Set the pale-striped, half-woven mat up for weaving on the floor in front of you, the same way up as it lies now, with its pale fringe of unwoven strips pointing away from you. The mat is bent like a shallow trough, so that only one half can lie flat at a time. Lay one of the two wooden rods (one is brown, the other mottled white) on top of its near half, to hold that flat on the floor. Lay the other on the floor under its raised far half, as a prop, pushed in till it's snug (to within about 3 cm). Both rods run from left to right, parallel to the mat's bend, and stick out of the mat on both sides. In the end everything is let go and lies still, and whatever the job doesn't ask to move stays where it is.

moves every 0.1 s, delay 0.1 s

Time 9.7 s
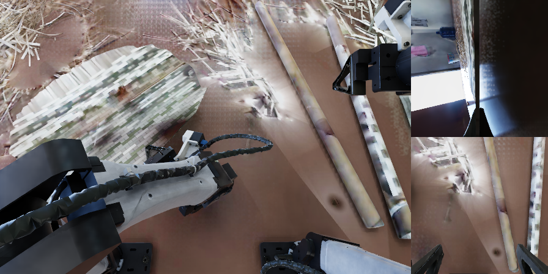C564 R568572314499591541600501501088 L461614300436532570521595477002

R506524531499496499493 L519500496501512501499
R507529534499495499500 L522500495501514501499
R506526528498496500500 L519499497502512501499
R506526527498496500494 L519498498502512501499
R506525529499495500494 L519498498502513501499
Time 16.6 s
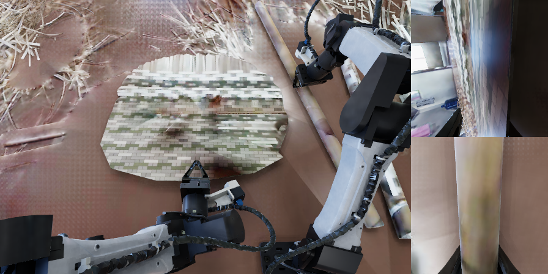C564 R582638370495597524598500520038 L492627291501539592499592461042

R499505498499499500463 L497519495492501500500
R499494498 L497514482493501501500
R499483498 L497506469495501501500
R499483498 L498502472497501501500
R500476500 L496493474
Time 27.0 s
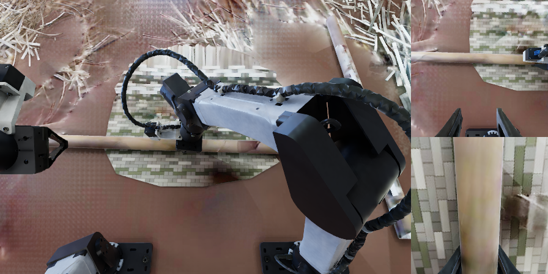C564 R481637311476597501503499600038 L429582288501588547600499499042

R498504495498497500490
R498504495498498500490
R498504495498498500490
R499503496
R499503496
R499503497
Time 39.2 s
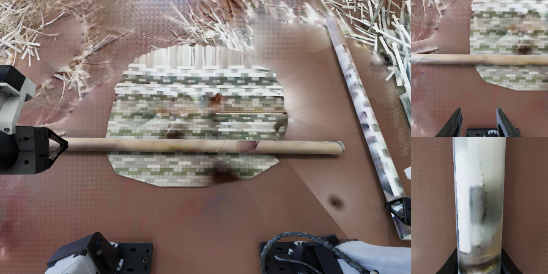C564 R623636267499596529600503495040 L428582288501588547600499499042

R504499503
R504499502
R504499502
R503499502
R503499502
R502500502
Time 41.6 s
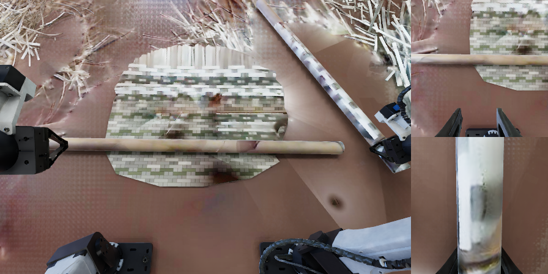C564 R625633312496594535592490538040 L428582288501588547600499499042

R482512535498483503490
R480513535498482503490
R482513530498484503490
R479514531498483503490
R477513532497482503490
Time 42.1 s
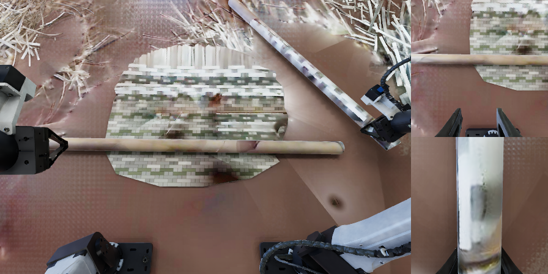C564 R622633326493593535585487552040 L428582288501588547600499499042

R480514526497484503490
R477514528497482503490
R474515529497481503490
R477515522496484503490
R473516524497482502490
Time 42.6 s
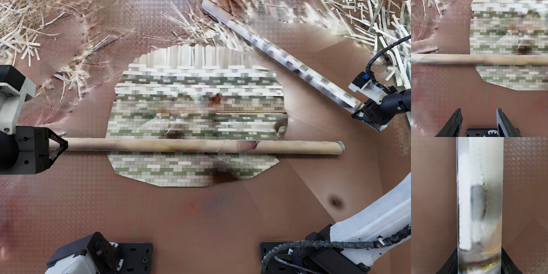C564 R619632340489593535574484566040 L428582288501588547600499499042

R469516525496481502490
R475516518496484502490
R471517520496482502490
R467517520495481502490
R464517524495478501490
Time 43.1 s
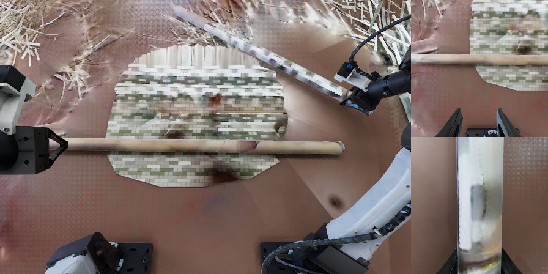C564 R612632351484592535561481577040 L428582288501588547600499499042

R459518525496476501490
R453519520495475501490
R451520515494475501490
R450520509494476500490
R452520505494478500490
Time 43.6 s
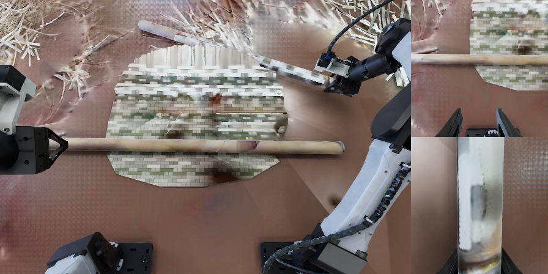C564 R598632366478592533536477590040 L428582288501588547600499499042

R462520499494482500490
R468520497494484499490
R474520494494487499490
R477520493494489499490
R479520493494490499490
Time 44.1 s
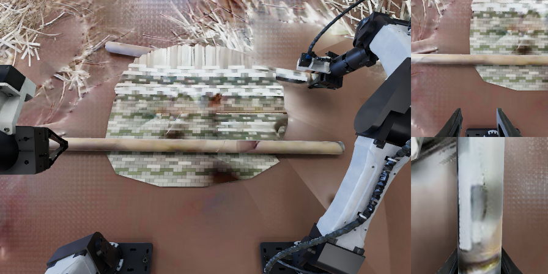C564 R587632369474592529521476595040 L428582288501588547600499499042

R481520493494491499490
R484520492494492499490
R485521492493491499490
R485522491493490499490
R485523491493489499490
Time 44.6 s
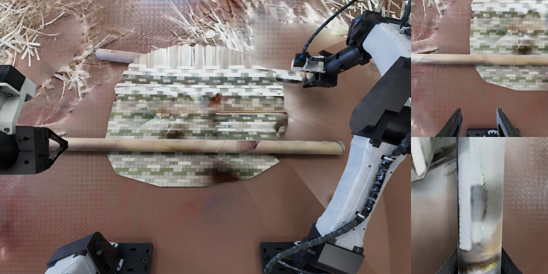C564 R583632370473592529516475596040 L428582288501588547600499499042

R484524489493488499490
R485525488493487499490
R488524488493489499490
R490522488493491499490
R492521488493492499490
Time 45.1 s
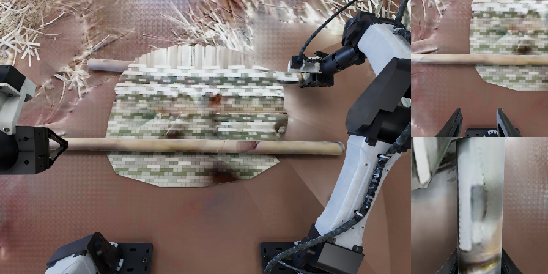C564 R581633370471592527508474596040 L428582288501588547600499499042

R493520488493494498490
R493520488492494498490
R494518489493495498490
R496515491494496498490
R500509494497498497490
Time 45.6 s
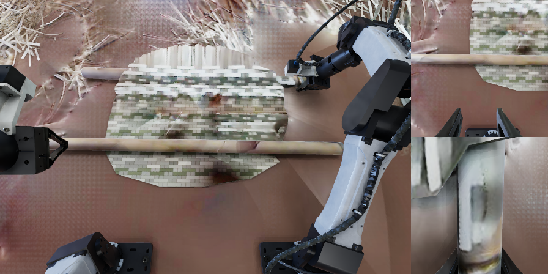C564 R578637368468592522505479598040 L428582288501588547600499499042

R505503497499500497490
R507501499500501497490
R507500500
R506500500
R506500500
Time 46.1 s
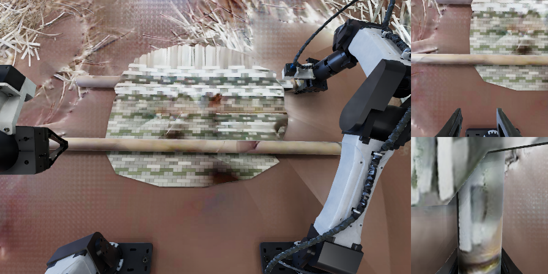C564 R577638367468593519501481598040 L428582288501588547600499499042

R505499501
R505499501
R504499501
R504499501
R503499501
R503499501
R502500500
R502500500
R502500500
R502499501
R502499500
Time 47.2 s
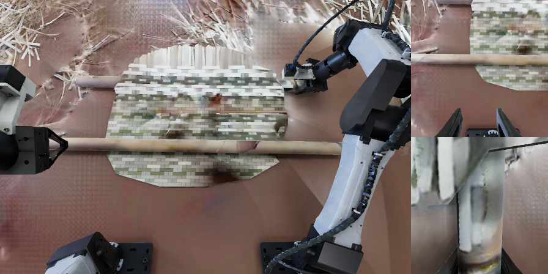C564 R577638367469593519501480598040 L428582288501588547600499499042

R502500500
R502499501500501499522
R502499501500501499522
R501500500500501500520
R495502497498501504500
R492501498499500506500
R493501498499500506500
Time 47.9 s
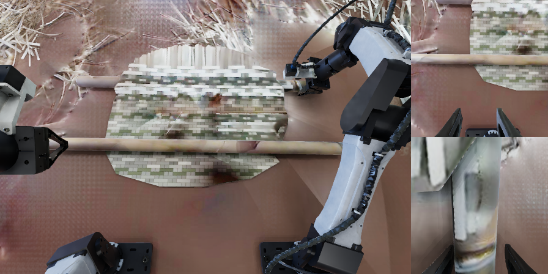C564 R580638368474595520501479598060 L428582288501588547600499499042

R493502498498500505500
R494497497498500505517
R496492498499500505517
R499486497499500504516
R501481495499500504507
R504465491499501504500
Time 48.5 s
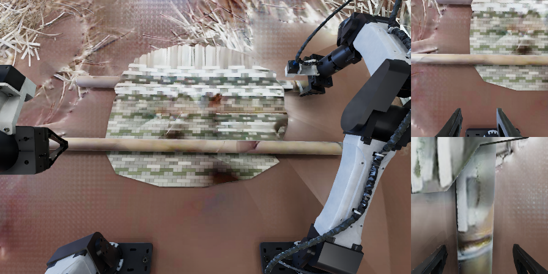C564 R580633367473594520501480598081 L428582288501588547600499499042

R505452486499502504500
R501450475499509506500
R495452465500515508500
R490456459500520509500
R491452469506523507500
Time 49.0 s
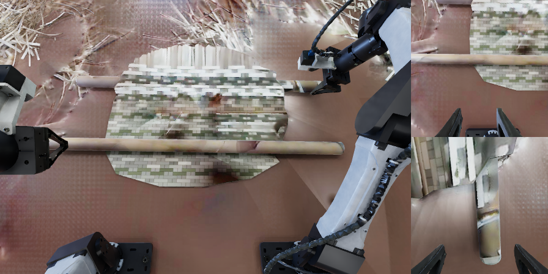C564 R582620357471594517511485598083 L428582288501588547600499499042

R493454477509525506500
R493460477508526507500
R494463477507526507500
R495464477507526508500
R496473488506519506500
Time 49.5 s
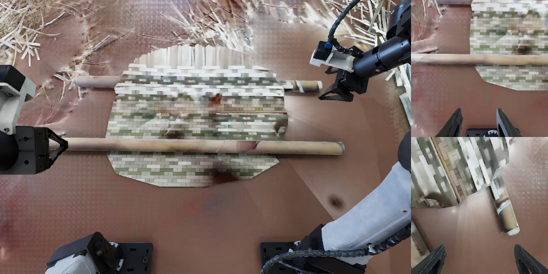C564 R579606342473592529540484590083 L428582288501588547600499499042

R497482498505512505500
R498491506504506504500
R497497505503503503500
R497497505503502503500
R497498505503502502500
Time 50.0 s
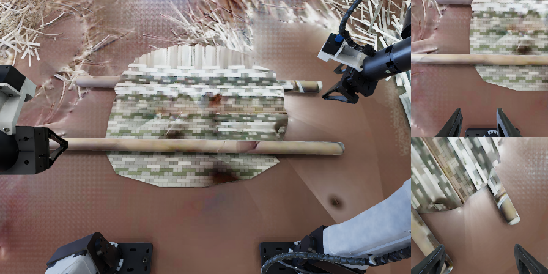C564 R579601339474590534552483584083 L428582288501588547600499499042

R498497504503501502500
R498497502
R499496501
R499497500
R500497500
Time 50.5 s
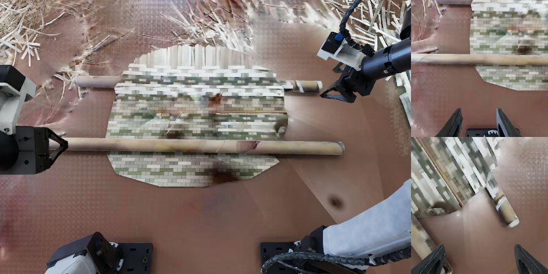C564 R578601340472589536553483583083 L428582288501588547600499499042

R500497499
hold
hold
hold
hold
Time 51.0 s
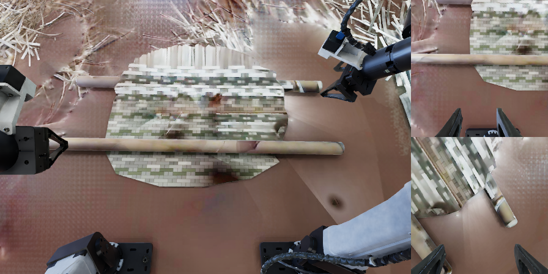C564 R578600340473589537553482583083 L428582288501588547600499499042

hold
hold
hold
hold
hold
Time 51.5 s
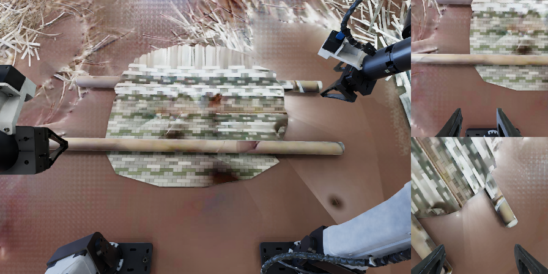C564 R578600340472589537553482583083 L428582288501588547600499499042

hold
hold
hold
hold
hold
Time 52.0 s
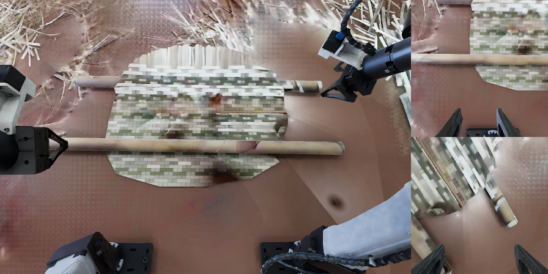C564 R578600340472589537553482583083 L428582288501588547600499499042

done
